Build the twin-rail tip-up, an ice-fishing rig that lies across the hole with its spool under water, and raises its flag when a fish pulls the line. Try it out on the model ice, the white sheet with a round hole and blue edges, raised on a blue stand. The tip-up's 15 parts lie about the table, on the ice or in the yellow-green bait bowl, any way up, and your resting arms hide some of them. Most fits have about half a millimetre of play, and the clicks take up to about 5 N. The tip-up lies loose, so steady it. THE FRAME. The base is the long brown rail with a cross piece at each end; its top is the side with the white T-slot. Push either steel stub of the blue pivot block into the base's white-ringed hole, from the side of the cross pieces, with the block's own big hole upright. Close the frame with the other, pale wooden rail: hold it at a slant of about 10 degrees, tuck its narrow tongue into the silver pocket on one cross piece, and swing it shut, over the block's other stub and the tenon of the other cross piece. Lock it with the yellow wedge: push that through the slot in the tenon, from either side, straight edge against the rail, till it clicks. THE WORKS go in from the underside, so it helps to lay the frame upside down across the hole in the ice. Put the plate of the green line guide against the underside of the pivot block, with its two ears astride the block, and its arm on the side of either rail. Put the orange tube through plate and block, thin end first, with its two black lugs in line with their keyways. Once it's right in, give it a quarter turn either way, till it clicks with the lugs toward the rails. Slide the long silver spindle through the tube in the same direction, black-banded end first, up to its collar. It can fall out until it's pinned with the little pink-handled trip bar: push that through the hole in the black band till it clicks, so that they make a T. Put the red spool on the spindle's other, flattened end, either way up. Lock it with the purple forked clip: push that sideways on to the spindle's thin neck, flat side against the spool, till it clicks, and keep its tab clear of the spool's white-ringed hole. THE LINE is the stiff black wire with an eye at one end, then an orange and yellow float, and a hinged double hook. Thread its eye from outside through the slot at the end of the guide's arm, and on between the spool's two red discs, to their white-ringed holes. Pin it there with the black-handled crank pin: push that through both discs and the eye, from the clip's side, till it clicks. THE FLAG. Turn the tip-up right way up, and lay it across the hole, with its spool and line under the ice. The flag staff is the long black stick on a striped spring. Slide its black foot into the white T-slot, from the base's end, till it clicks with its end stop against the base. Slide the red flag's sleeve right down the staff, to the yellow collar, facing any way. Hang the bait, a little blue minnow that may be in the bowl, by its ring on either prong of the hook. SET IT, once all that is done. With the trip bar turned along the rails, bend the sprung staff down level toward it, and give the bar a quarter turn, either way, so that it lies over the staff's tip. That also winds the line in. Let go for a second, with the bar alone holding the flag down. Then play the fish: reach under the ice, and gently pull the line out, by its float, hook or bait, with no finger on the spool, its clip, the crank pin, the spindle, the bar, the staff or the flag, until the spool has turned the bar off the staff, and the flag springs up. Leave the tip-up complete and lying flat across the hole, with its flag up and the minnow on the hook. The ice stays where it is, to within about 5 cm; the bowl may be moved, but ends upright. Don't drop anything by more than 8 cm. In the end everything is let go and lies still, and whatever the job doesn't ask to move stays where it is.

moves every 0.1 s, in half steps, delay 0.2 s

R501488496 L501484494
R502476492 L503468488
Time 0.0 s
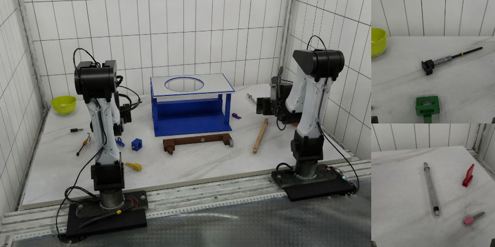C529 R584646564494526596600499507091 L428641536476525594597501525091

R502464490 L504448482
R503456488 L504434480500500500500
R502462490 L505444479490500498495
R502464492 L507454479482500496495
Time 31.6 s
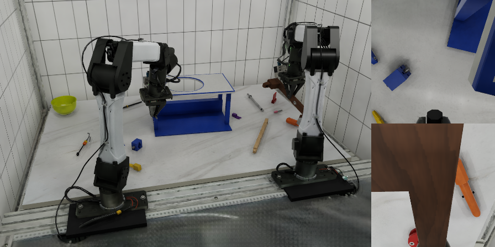C529 R601635549500600499593500536012 L473638518487597520594505533011

L587476489508540490490
L574476492508534490490
L582478490507538489490
L588478491505540489490
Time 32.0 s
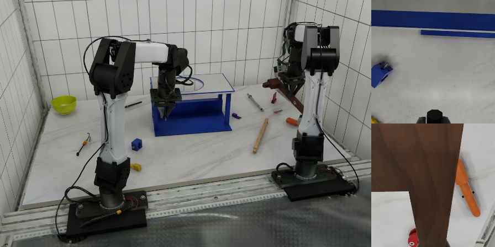C529 R601635549500600499593500536012 L484637515492597522599505514011

L575480496505532489490
L585484495505538489490
L590486493504542491490
L574484498505534489490
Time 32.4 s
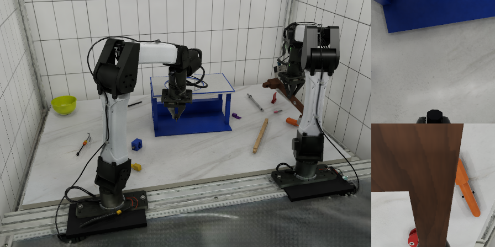C529 R601635549500600499593500536012 L493637513497597523600504497011

L584486500505538489490
L590486500503542488490
L577484505503534488490
L586488499503538488490
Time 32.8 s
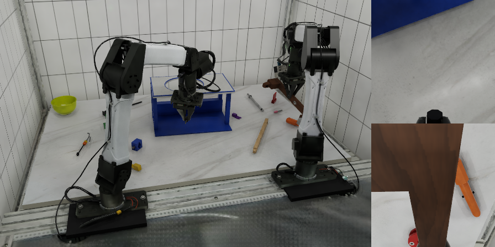C529 R601635549500600499593500536012 L502638513500597523598504481011

L592492494503542488490
L579488495503534488490
L588492491503538488490
L593492488503542488490
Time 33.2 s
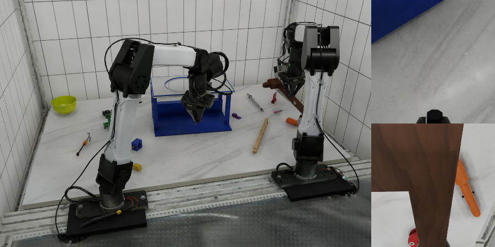C529 R601635549500600499593500536012 L514641512505598521592504461011

L582488492503536488490
L587494489503540486490
L591500488501542488490
L580496491503536486490
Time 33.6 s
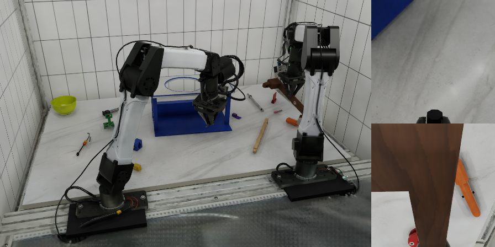C529 R601635549500600499593500536012 L524643511509598519583504445011

L588508493503538486490
L588516493501540488490
L584512498501536486490
L585524503501538486490
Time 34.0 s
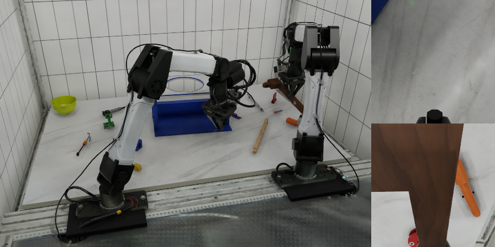C529 R601635549500600499593500536012 L533647510511598517573504431011

L582530502501538486490
L583528506503538486490
L577532505501534486490
L567526503502528484490
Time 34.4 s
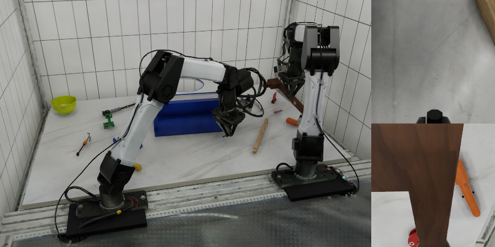C529 R601635549500600499593500536012 L541656511514598514560503420011

L559516501502524484490
L553508502502520484490
L548496498502514484490
L542494497502510484490
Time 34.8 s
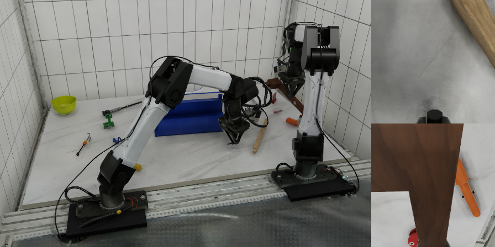C529 R601635549500600499593500536012 L546663512515598512552503414011

L538494496501508486490
L534498495501506486490
L530506492499506487490
L526508492498504489490
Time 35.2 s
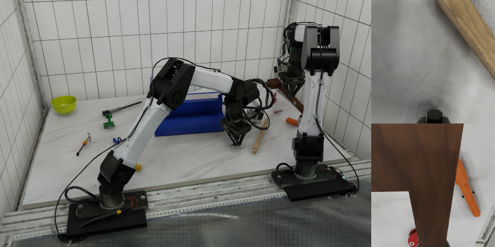C529 R601635549500600499593500536012 L548665513518598513549503413011

L525512489498504491490
L523512489498504491490
L523506489498504491490
L523500489498504491490
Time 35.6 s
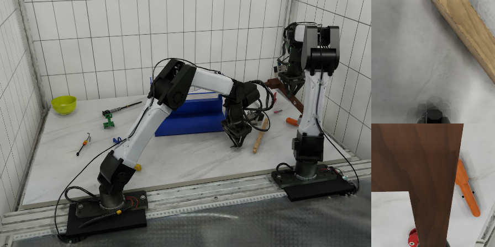C529 R601635549500600499593500536012 L549667513518597513549503413011

L523496489498504489490
L521494488498504491490
L521494488498504491490
L521492488498504491490
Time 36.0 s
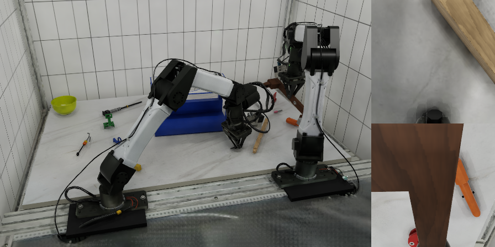C529 R601635549500600499593500536012 L549668513518597513548503413011

L521492488498504491490
L521492488498504491490
L521492488498504491490
L521492488498504491490
L517494489497504493490
L507494495
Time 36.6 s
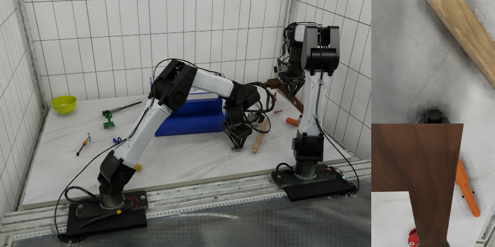C529 R601635549500600499593500536012 L550668512520597513547502412011

L500496502
L497496503
L497496505
L497496505
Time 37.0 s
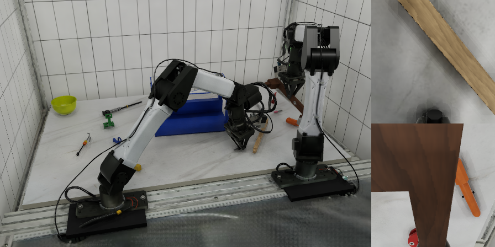C529 R601635549500600499593500536012 L552668511522597511546500411011

L497496505
L497496505
L495496505
L497496505
L497496505
L495496505
L495496505
L497496505
L495496505
L495496505500498500514
L495496505500498500514
L495496505500498500512
L495496505
L497496505
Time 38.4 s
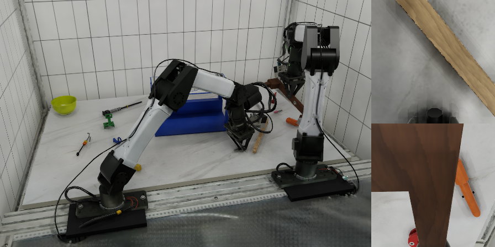C529 R601635549500600499593500536012 L552668511522597511546500411023

L497496503
L498496502
L498496502
L494480501
L490464498
L487448495
L485432495
L484416496
L488402499505500495500
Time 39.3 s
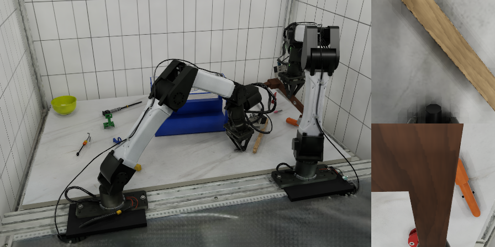C529 R601635549500600499593500536012 L551668510520597510546499411023

L493414503506500493500
L497432505506500493500
L497450505505498495500
L497460505
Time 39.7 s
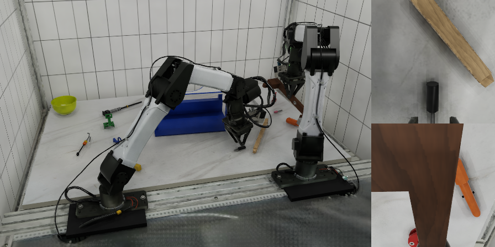C529 R601635549500600499593500536012 L549661509521597510546499411023

L499460506
L499460506503498495500
L499460506503498495500
L499460506503498495500
L499460506505498495500
L499460506505498495500
L498462508505498495500
